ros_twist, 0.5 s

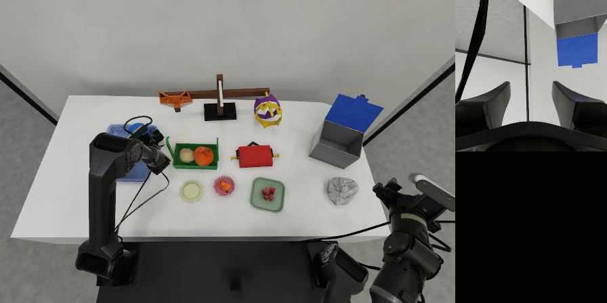R 169 -443 330, 68 -55 -48, 64 76 3, 57. L 464 358 58, 69 57 -44, -63 78 2, 88. Camera -4 5 859, 46 -1 -89, 2 -100 2

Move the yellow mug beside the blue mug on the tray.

right_twist: {linear: {x: 0.000, y: 0.000, z: 0.000}, angular: {x: 0.00, y: 0.00, z: 0.00}}
right_gripper: {position: 0.059}
left_twist: {linear: {x: -0.025, y: -0.058, z: 0.134}, angular: {x: -0.19, y: -0.02, z: -0.20}}
left_gripper: {position: 0.088}
